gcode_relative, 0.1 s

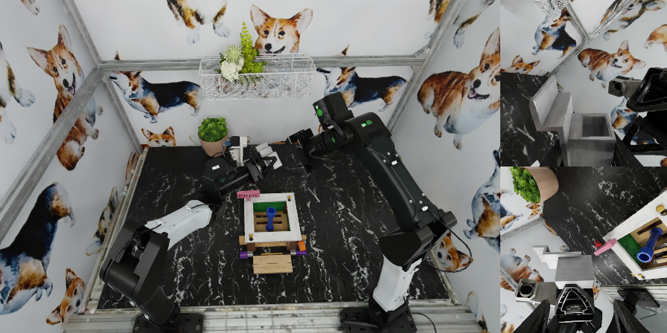R 360 -56 340, 29 62 -73, -67 -41 -62, 63. L 384 -8 305, 50 -86 5, -58 -29 76, 39. Camera -130 61 891, 64 -1 -76, -3 -100 -1

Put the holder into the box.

T1 G91 G1 X-0.7 Y2.8 Z0.3 A-0.7 B-0.4 C-0.5 S63.9
T2 G91 G1 X-0.3 Y-0.1 Z0.7 A0.0 B0.0 C0.0 S0.0
